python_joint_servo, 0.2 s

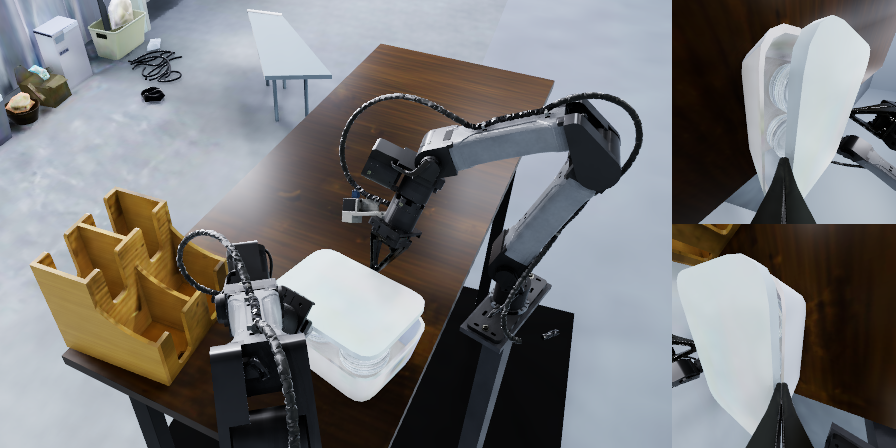R joints 22 69 45 -47 -27 26, 198 -146 122, 9 54 -84, 3 -84 -54, 2. L joints -39 78 49 -31 29 -50, 195 48 128, 2 -64 -77, 5 -77 64, 0. Camera -280 537 939, 49 -58 -65, -77 -64 0
right.servo_j([0.380, 1.208, 0.777, -0.815, -0.480, 0.460])
right.gripper.move(0.002)
left.servo_j([-0.684, 1.367, 0.848, -0.548, 0.504, -0.870])
left.gripper.move(0.000)

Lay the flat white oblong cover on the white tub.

right.servo_j([0.420, 1.173, 0.773, -0.735, -0.545, 0.506])
right.gripper.move(0.003)
left.servo_j([-0.667, 1.327, 0.836, -0.527, 0.540, -0.848])
